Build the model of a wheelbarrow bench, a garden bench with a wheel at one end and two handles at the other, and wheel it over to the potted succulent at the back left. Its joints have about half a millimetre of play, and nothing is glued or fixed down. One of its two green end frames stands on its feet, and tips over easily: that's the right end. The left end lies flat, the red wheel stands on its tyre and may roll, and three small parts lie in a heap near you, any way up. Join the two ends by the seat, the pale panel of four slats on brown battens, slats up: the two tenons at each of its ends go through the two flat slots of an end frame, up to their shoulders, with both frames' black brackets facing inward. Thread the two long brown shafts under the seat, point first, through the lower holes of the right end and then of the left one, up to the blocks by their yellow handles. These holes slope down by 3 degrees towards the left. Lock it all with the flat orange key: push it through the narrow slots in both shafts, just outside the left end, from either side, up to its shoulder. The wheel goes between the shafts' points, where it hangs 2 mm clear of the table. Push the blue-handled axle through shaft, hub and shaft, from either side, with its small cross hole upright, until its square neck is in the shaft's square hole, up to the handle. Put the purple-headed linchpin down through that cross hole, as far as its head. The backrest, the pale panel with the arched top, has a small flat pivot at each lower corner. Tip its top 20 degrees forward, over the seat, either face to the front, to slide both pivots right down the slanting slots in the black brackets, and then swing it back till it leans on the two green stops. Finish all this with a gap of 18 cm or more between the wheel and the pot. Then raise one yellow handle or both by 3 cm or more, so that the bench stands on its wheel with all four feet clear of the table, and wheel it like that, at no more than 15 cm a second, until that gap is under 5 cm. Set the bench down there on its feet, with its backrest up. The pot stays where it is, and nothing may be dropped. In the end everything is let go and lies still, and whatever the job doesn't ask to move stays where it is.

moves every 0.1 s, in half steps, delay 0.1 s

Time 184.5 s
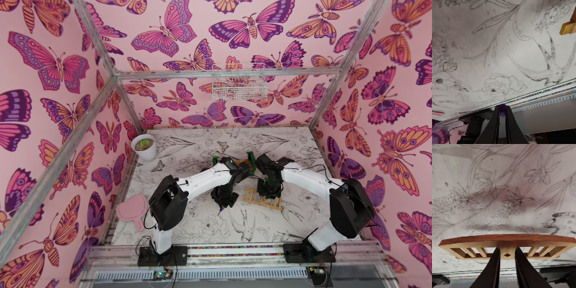C551 R550707338493600506597508479023 L502696323493598482584496446011

R448416603603494492490 L454452588541524448490
R448412606605496494490 L463472602550532437490
R446404609608496496490 L478480616557536430490
R444392611611496498490 L491476628565540424490
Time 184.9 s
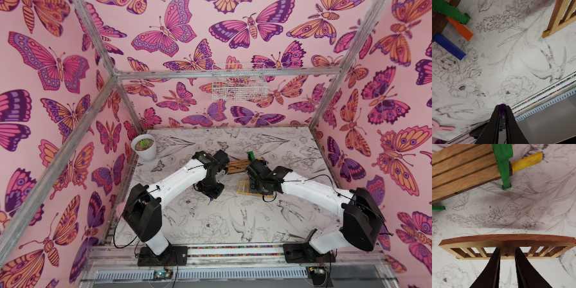C551 R542700347495589546599509492023 L490693334515599497578486439010

R441382608614494501490 L499470634569542422490
R438370609616494502490 L504462638573546420490
R436358605618492506490 L507454638578546419490
R433348602620492507490 L505448634581548418490
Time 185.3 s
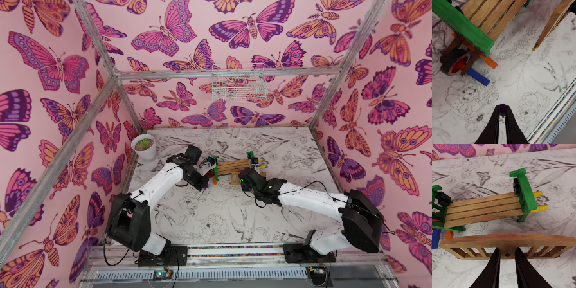C551 R533692359491560579600505507023 L484696351548586514564476427010

R436352595614494508490 L503444630581548418490
R438354589614494508490 L500442630581548418490
R449368574602496511490 L496446619580546423490
R458382563592496514490 L492444607579544424490
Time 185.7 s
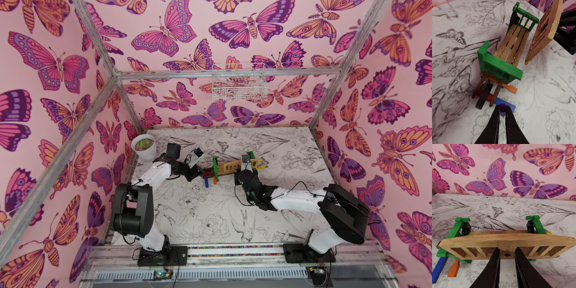C551 R524685370485527595599497516023 L480697369578557525544477413010

R476406549575500516490 L496444585572536437490
R490430533557502518490 L497446570564530448490
R503436520542502521490 L502458551555522466490
R504438508530500523490 L506476535543516480490
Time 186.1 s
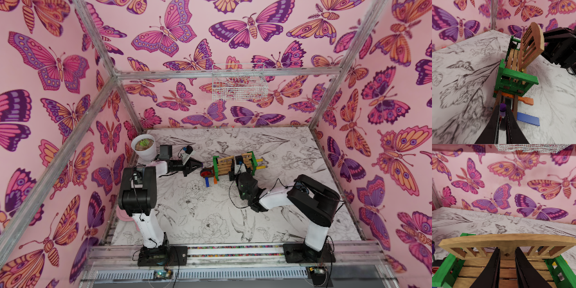C551 R520684376483506598598491518023 L479698379593529524529485406010

R505440504524500521490 L506486522534510488490
R506450502518502519490 L504492515529508492490
R506460502515502514490 L503494510522506494490
R508466503513502512490 L501496506516504495490
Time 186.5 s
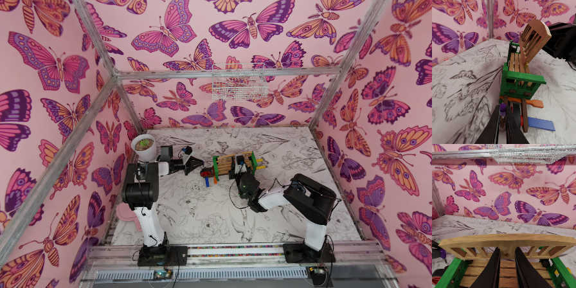C551 R519680376482500598598494518023 L479700381594524524527493404010

R506468502512502511490 L501490506514504495490
R506468502512502511490 L501484506514504495490
R506470502510502513490 L502482504511504496490
R506476502508502509490 L500482503511504496490
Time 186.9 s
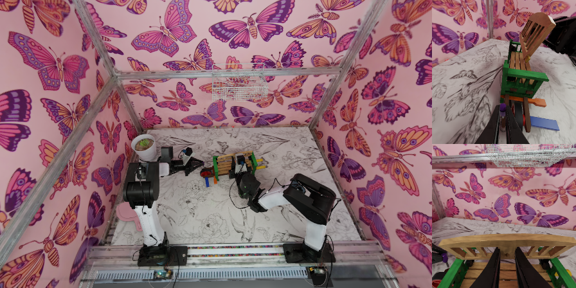C551 R520678376482497598598496517023 L479700381594524525527494404010

R504484501505502506490 L500482503511504496490
R502492501 L500482503511504496490
L500484503508504496490
L500488503507502498490
